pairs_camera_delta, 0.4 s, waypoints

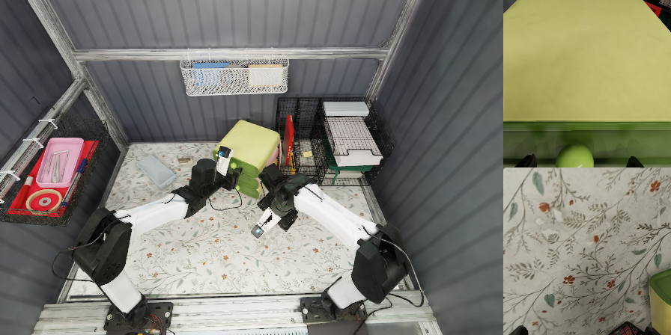R 76 166 810, -12 47 87, -72 -65 25, 76. L -69 -1 875, 46 -42 78, 87 38 -31, 56. Camera 877, 0 -63 -78

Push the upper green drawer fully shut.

R: rotation rx=+0.0 ry=+0.0 rz=+0.0 grip=+1 | L: position x=+5 y=-8 z=+8 rotation rx=-0.1 ry=-0.2 rz=-0.1 grip=-1
